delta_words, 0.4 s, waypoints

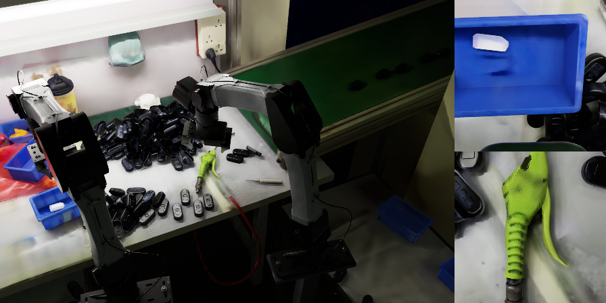R -60 810 937, -4 96 29, 99 7 -9, 85. L -430 775 808, 0 100 7, 84 -4 54, 56. Camera 935, 0 66 75, 100 0 0

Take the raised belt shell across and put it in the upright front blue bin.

R left 1 down 5 away 11 tipaway 2 tipright 5 open 1 L left 25 down 17 near 8 tipnear 3 ccw 1 close 4
